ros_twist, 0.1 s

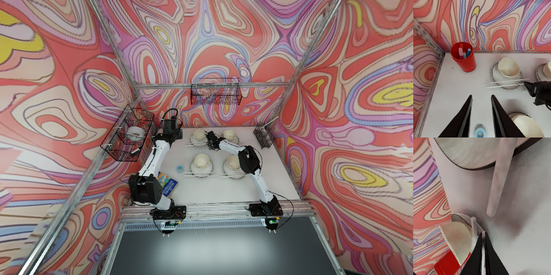R 517 27 40, 62 14 -77, -76 -8 -64, 3. L 447 271 264, 77 0 -64, 1 -100 1, 30. Camera -125 76 882, 64 -2 -76, -3 -100 0

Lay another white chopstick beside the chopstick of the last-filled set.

right_twist: {linear: {x: -0.004, y: -0.001, z: -0.001}, angular: {x: 0.01, y: -0.01, z: 0.08}}
right_gripper: {position: 0.020}
left_twist: {linear: {x: 0.000, y: 0.000, z: 0.000}, angular: {x: 0.00, y: 0.00, z: 0.00}}
left_gripper: {position: 0.030}
